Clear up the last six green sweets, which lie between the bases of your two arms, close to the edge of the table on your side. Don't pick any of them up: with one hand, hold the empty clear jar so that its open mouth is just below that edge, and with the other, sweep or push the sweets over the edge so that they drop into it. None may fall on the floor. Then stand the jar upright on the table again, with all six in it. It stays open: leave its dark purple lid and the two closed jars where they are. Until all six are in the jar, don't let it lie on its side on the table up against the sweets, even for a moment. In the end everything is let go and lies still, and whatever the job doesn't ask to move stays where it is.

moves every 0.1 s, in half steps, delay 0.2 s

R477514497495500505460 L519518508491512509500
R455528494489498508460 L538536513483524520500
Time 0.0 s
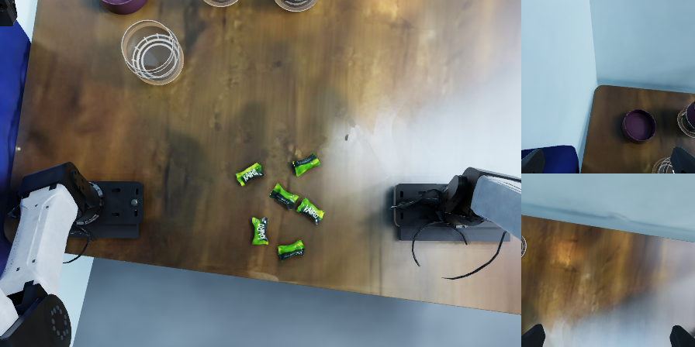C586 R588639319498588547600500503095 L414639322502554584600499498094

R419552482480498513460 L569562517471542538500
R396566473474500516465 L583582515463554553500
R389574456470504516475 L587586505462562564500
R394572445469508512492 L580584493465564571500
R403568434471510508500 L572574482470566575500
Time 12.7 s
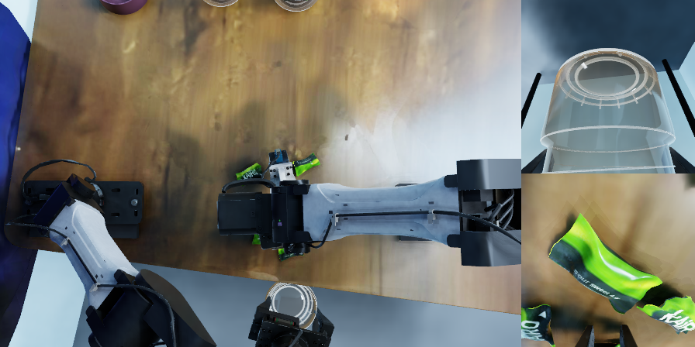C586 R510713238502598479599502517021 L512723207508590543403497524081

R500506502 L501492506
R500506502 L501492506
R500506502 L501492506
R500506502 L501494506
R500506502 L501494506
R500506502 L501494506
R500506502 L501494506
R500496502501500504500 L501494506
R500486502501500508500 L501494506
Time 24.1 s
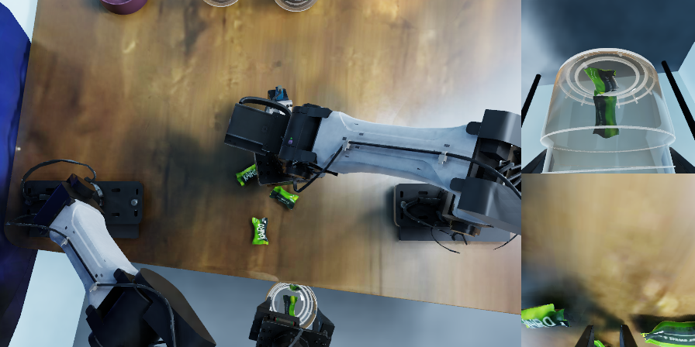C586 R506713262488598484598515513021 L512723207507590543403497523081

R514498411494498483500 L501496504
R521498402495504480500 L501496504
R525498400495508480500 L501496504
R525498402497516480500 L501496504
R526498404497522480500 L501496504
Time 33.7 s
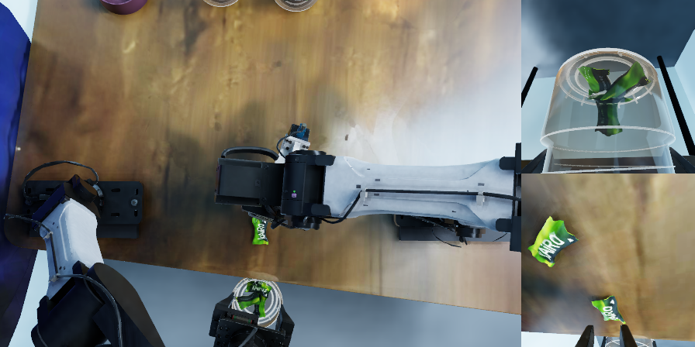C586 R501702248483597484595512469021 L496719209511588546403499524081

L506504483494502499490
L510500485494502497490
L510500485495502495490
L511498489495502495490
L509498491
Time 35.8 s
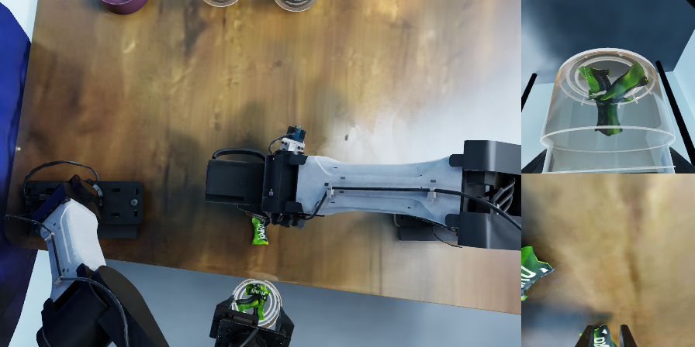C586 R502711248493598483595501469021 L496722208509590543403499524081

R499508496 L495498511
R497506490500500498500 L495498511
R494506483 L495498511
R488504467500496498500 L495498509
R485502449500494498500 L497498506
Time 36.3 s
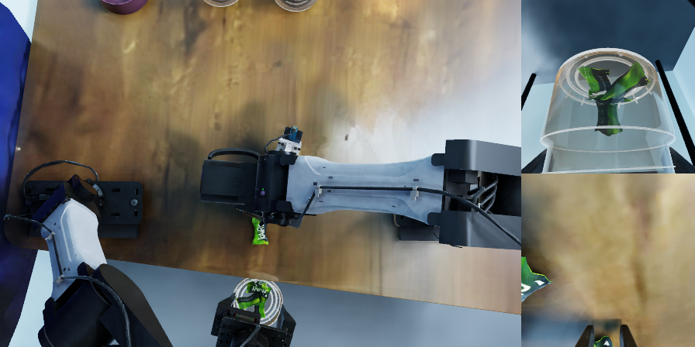C586 R501712248495598483595499469021 L497722209509590543403498524081

R480502426500478502500 L497496506
R480502412501466504500 L497496506
R485502405500470502500 L497496506
R487502403500480500500 L497498506
R490502409500490498500 L499498506
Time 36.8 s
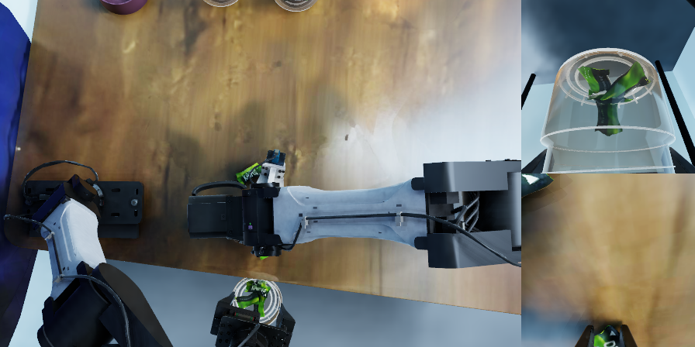C586 R497713237496598482598500482021 L496722209509590543403498524081

R493502416 L499498506
R497504432500498498500 L499498506
R501504445500498498500 L499498506
R502488467498500502500 L499498506
R502474484497502506500 L499498506
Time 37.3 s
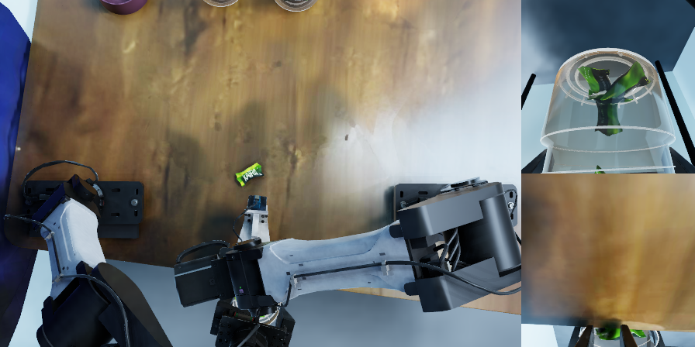C586 R494713220497598481600501493021 L496722209509590543403498524081

R515464534499502510500 L499498504
R529454579500502514500 L499498504
R524452608500500518500 L499498504
R510460618501496522500 L499498504
R498470625505490524500 L499498504
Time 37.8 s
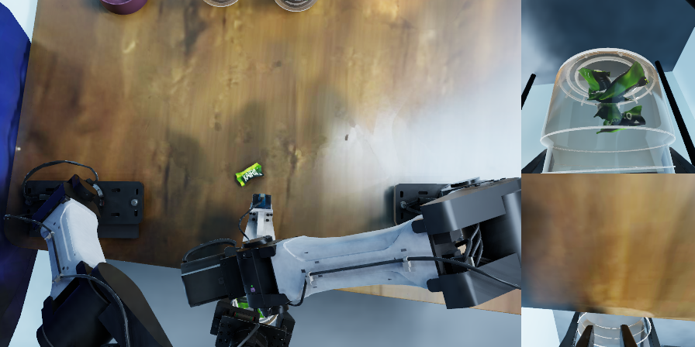C586 R496708224493598480599506491021 L496722209509590543403498524081

R498476635507486523500 L499498504
R495482648511484519500 L499498504
R494484650510482517500 L499498504
R493490618510480511500 L499498504
R490494592507480509500 L499498504
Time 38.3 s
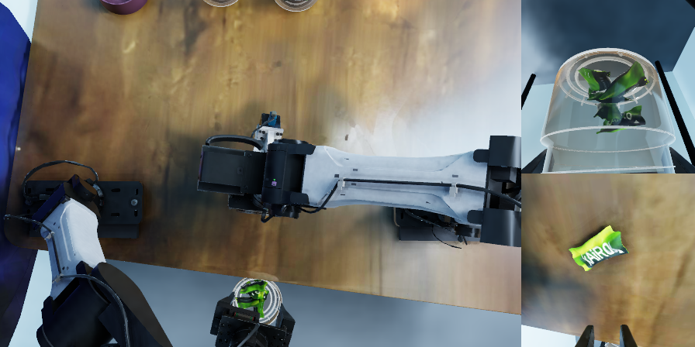C586 R495703255481597485598518489021 L496722209509590543403498524081

R495502553504480503500 L499498504
R500506528500484500500 L499498504
R501502510498488500500 L499498504
R498500500498492502500 L499498504
R499498496498494502500 L499498504
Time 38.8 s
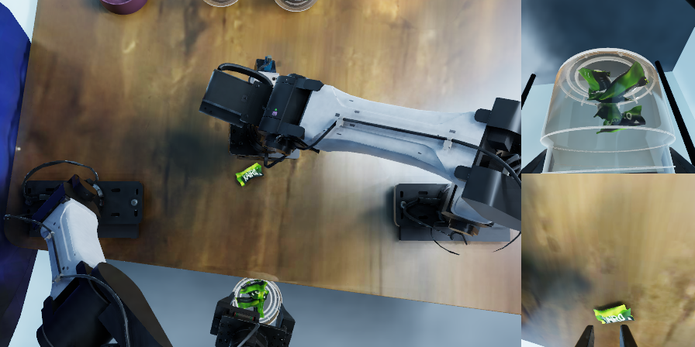C586 R494702273478597489598521496021 L496722209509590543403498524081

R497498492 L499498504
R499498492 L499498504
R499498492 L499498504
R499498494 L499498504
R499500496 L499498504
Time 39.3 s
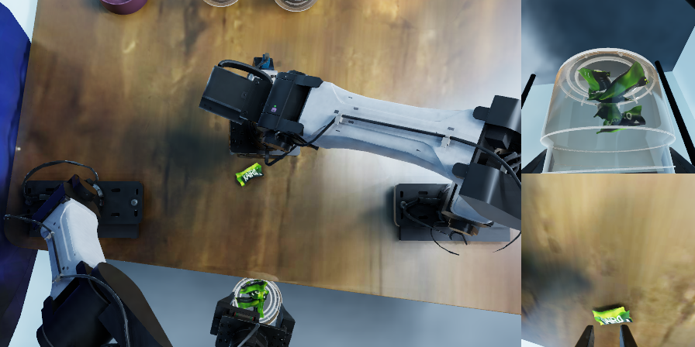C586 R494702273478597488598522498021 L496722209509590543403498524081

hold
hold
hold
hold
hold
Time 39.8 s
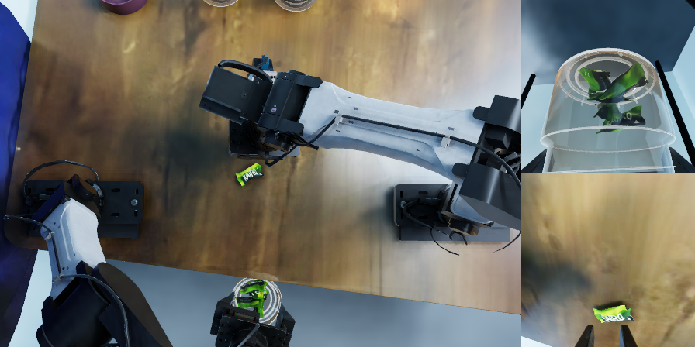C586 R494702272478597487598522499021 L496722209509590543403498524081

R500522498497500492500
R499542496494500489500
R497554496494500485500
R496550499494500485500
R490532503497500492500
R488518504
R490510501500500500500
R490508501
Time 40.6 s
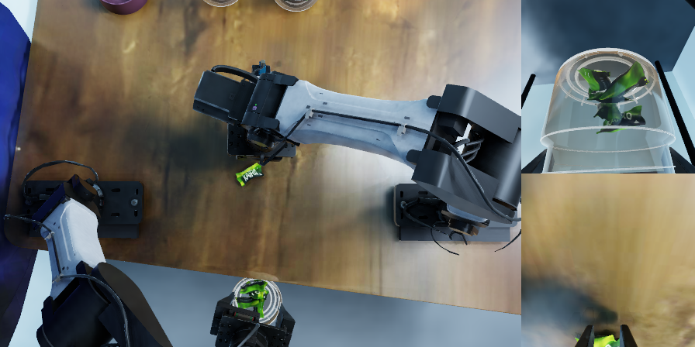C586 R495711272487598483599513498021 L496722209509590543403498524081

R491508493500500498500
R490508485
R490506467499498496500
R489504451497496494500
R493504428497490492500
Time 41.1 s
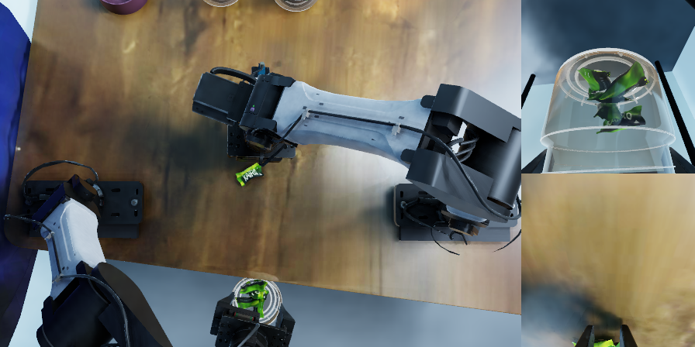C586 R495712271488598483599512499021 L496722209509590543403498524081

R497506414497486490500
R502504405496486488500
R507506402498486486500
R514506405498492486500
R516506405498496486500
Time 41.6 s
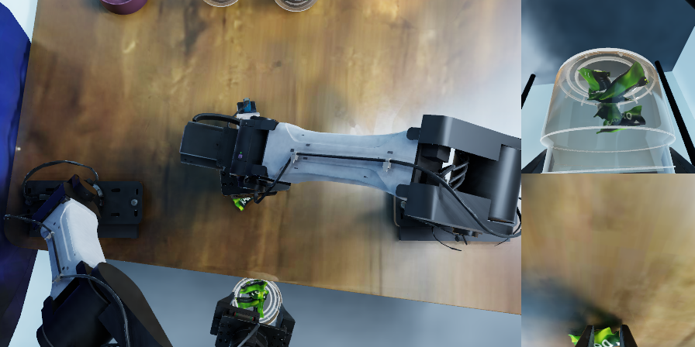C586 R494712256493598481599509510021 L496722209509590543403498524081

R518504407500500486500
R520504407500504486500
R520504407500510486500
R518504409502514488500
R515504415502518488500
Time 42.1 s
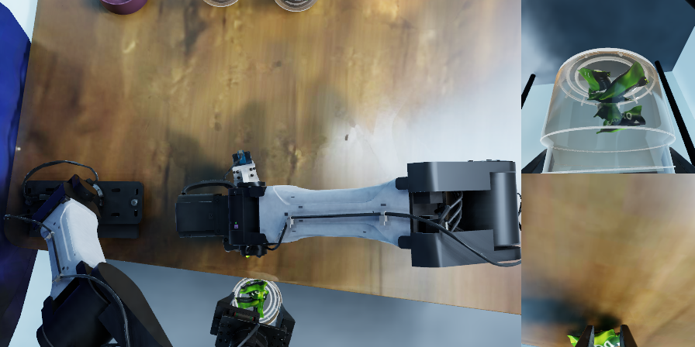C586 R496712236500598480598504518021 L496722209509590543403498524081

R512504422502520488500
R508504436503522490500
R507504449503520490500
R504482469500516498500
R498462484499512506500
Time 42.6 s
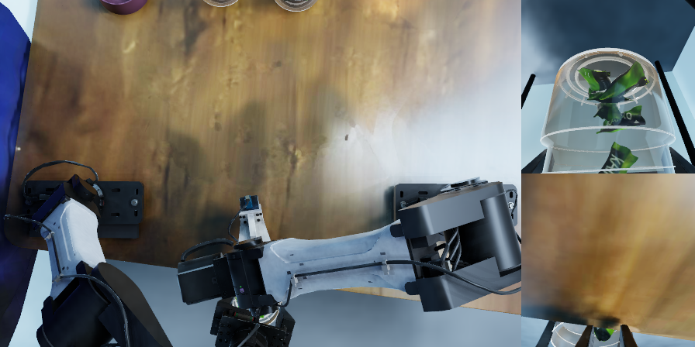C586 R498712219503598480599499514021 L496722209509590543403498524081

R501446520499508508500
R502430546501506508500
R523422594504502503500
R542422632508498501500
R570426648512492498500
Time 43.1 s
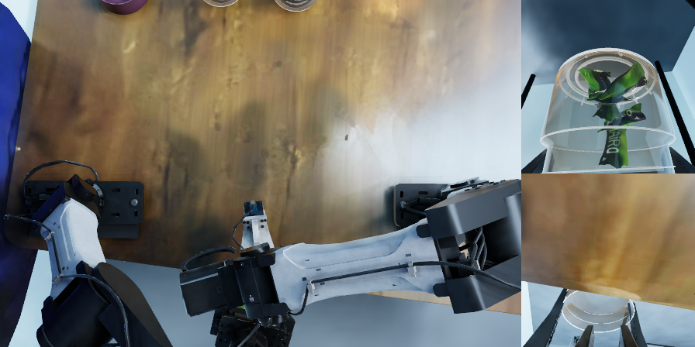C586 R498705220499598478600503509021 L496722209509590543403498524081

R596434647514486496500
R625452637517480492500
R638462629517478490500
R656472612517474488500
R664478599516474486500
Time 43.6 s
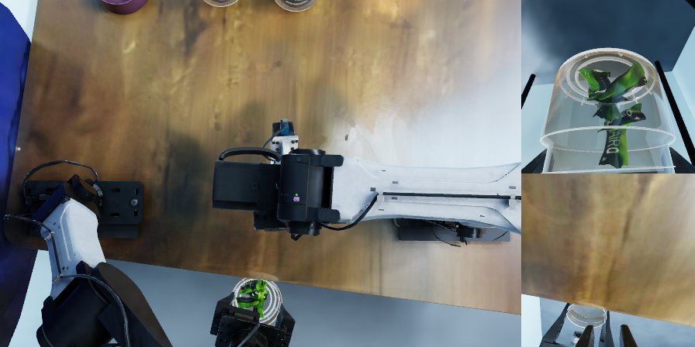C586 R509690249494598483599508507021 L496722209509590543403498524081

R648488567512474486500
R623494542510474485500
R577500518506478487500
R545504506502482488500
R525504503503490492500
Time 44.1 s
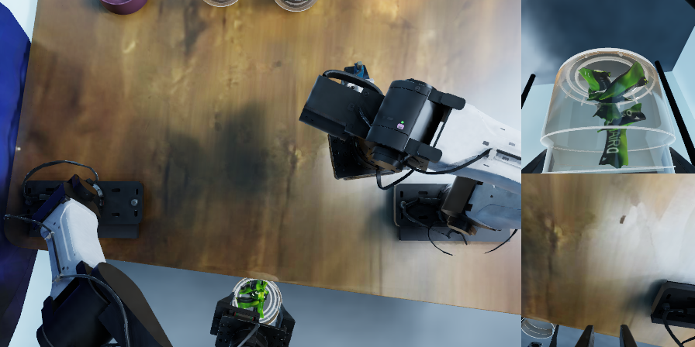C586 R534686266497599490599504515021 L496722209509590543403498524081

R518506502503494494500
R516506502503498494500
R514504502501498494500
R510502503
R506500501
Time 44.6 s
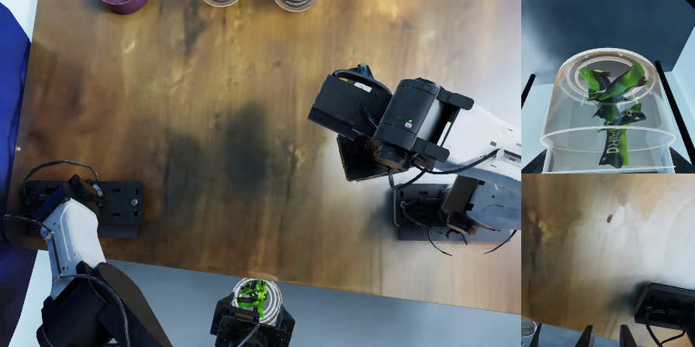C586 R538686266501600490598501521021 L496722209509590543403498524081

R504500501
hold
hold
hold
hold
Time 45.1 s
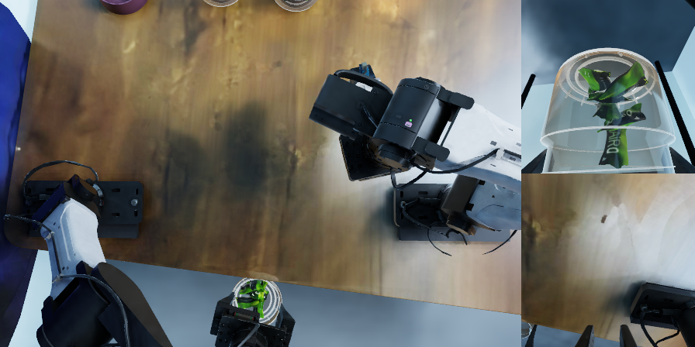C586 R539686266502600491598500522021 L496722209509590543403498524081

L496482484
L494464467
L493428459494496501490
L493404450484492500490
L497386444471486498490
L500374436461484495490
L503398461461484495490
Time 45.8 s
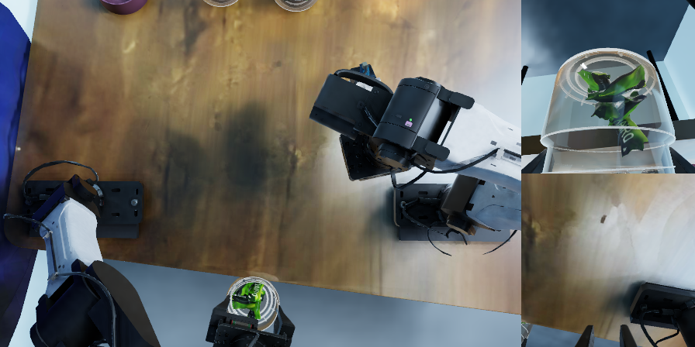C586 R539686266502600491598500522021 L495709210505588548403494522081

L505424491463484497490
L510464533472488500490
L519488552475492497490
L517510564483498496490
L519518566493502493490
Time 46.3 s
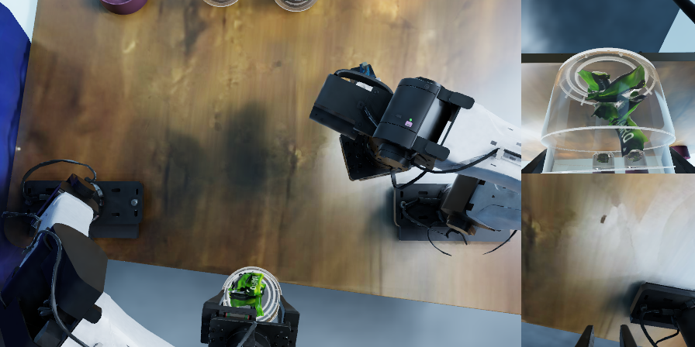C586 R539686266502600491598500522021 L495687220500590543401496509081

L523526566500506488490
L525530567508506483490
L532556546503508479490
L543578521499508476490
L554580485490508473490
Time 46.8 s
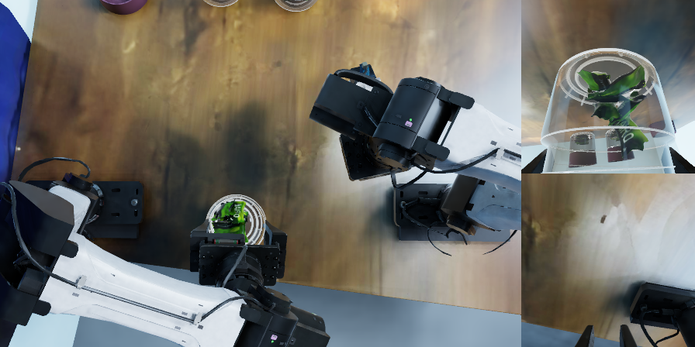C586 R539686266502600491598500522021 L489686246491583554401488503081

L561570462484508472490
L564556449478506473490
L560554448479506477490
L552548449479506479490
L548546451479504481490
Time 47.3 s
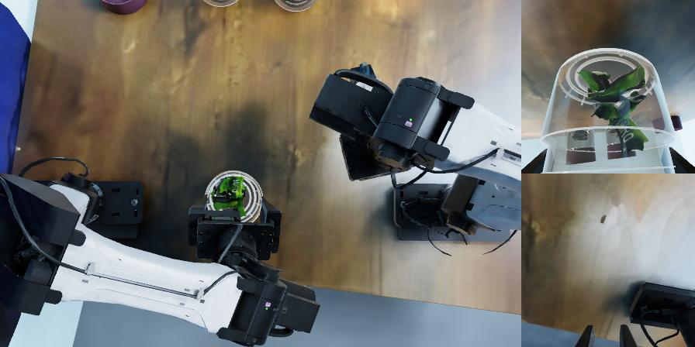C586 R539686266502600491598500522021 L488692253494580560401490504081

L546544450480504483490
L548540449480504483490
L546540450480504483490
L546540450480504483490
L544538454480504485490
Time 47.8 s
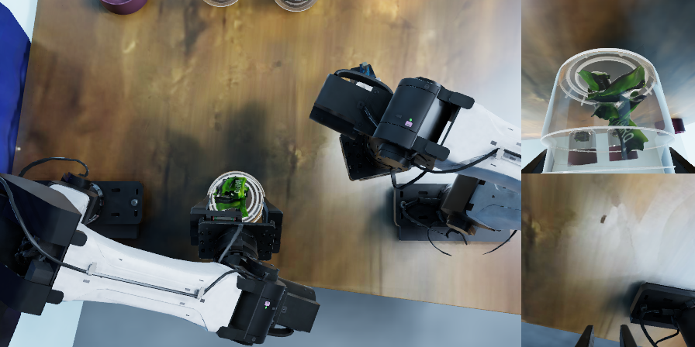C586 R539686266502600491598500522021 L489693252496580560400491504081

L539532459482502484490
L536522467484502484490
L531512478488500485490
L524508485492500487490
L517504492497500490490
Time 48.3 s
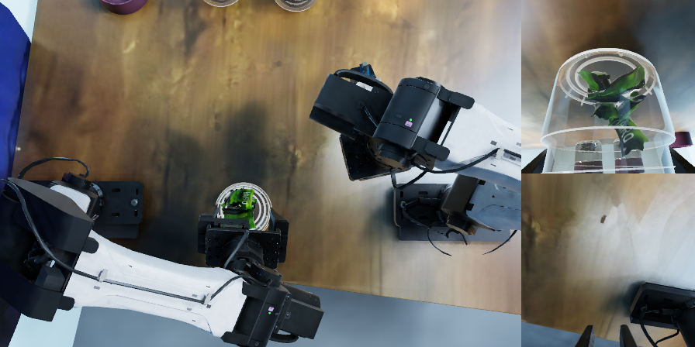C586 R539686266502600491598500522021 L492698248499584554400494506081

L513502494497500494490
L512502496497500494490
L510500497
L508500497
L508500497
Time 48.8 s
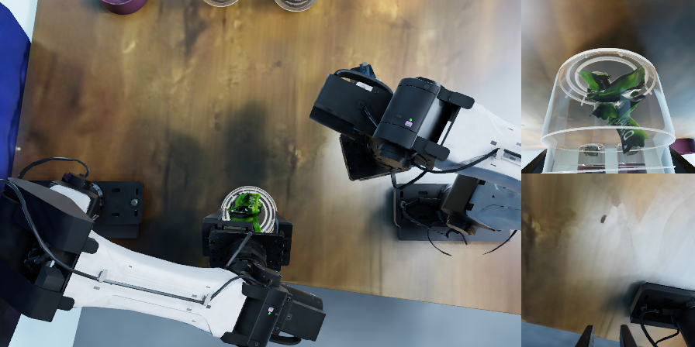C586 R539686266502600491598500522021 L494698247501585553400497506081

L506500499
L504500499
hold
hold
hold
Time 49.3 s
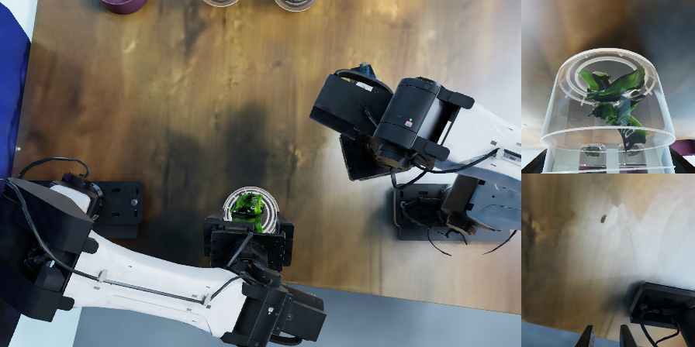C586 R539686266502600491598500522021 L494698247502585553400498507081

hold
L502498500500500500514
L502498500500500500514
L500498500500500500511
L492496503
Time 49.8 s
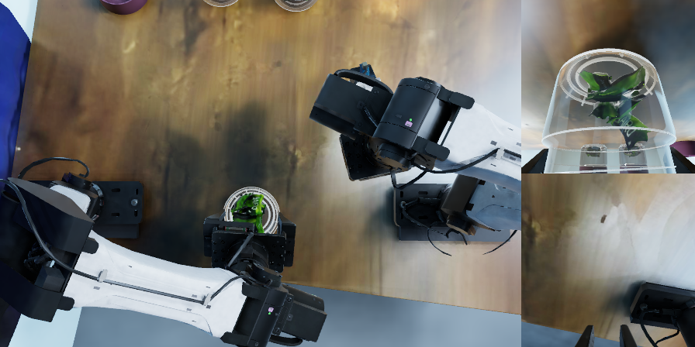C586 R539686266502600491598500522021 L495699246503585552400500507088

L489496506503500506500
L489496506503500506500
L489496493502500502500
L489498479502500498500
L492496455501500490500
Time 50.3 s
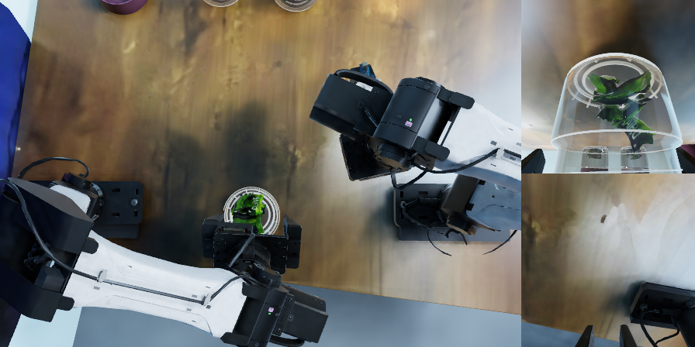C586 R539686266502600491598500522021 L496699246504586551400501507094

L492494437498498482500
L494484426495496476500
L494476426490492471500
L498460438486492468500
L498448452484492468500
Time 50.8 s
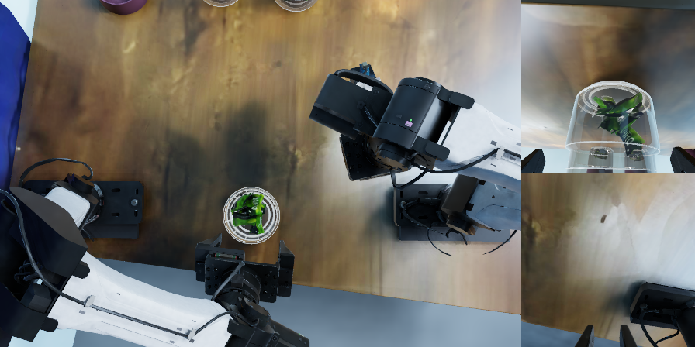C586 R539686266502600491598500522021 L494698235512586550401507511094

L501452474484492474500
L502464488489492481500
L502482498494492489500
L500490500497494494500
L500490500497496494500
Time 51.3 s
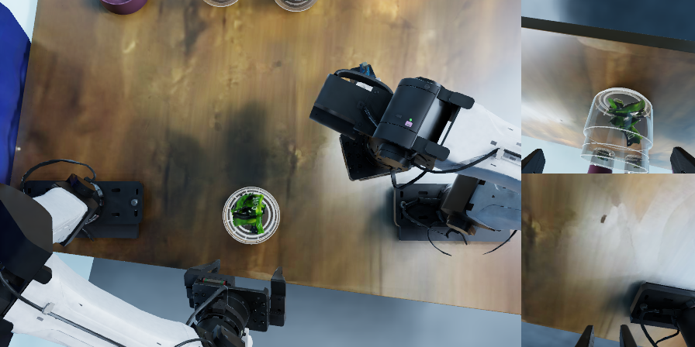C586 R539686266502600491598500522021 L494692227523587544403521509094

L500490500497496494500
L502490500497496494500
L500492500
L500494500
hold
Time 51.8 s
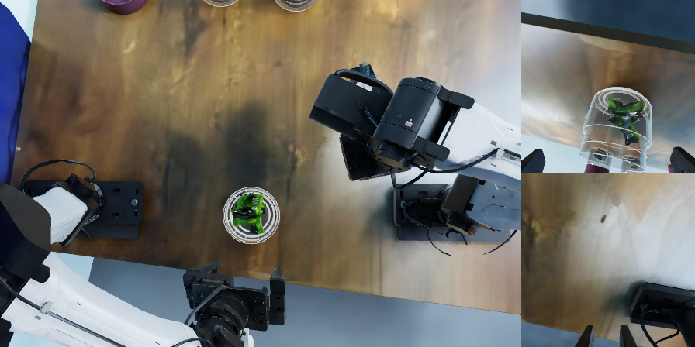C586 R539686266502600491598500522021 L494692227523587544403522506094

hold
hold
hold
hold
hold
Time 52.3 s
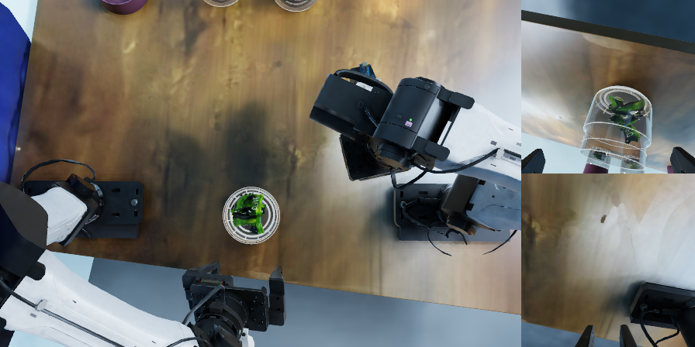C586 R539686266502600491598500522021 L494691227524587544403524506094

hold
hold
hold
hold
hold
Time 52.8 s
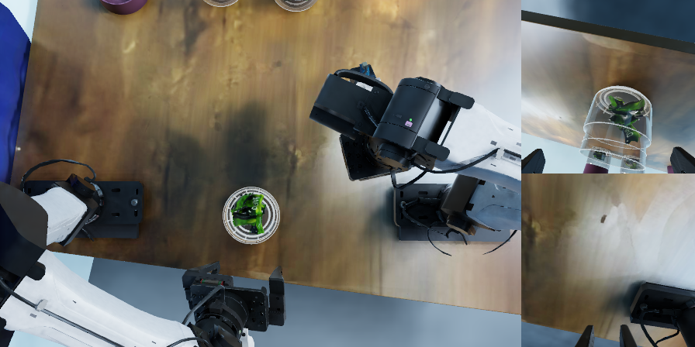C586 R539686266502600491598500522021 L494691227524587544403524506094

hold
hold
hold
hold
hold
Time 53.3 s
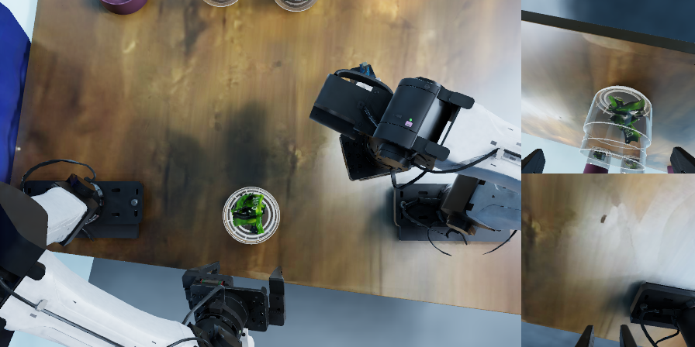C586 R539686266502600491598500522021 L494691227524587544403524506094

done
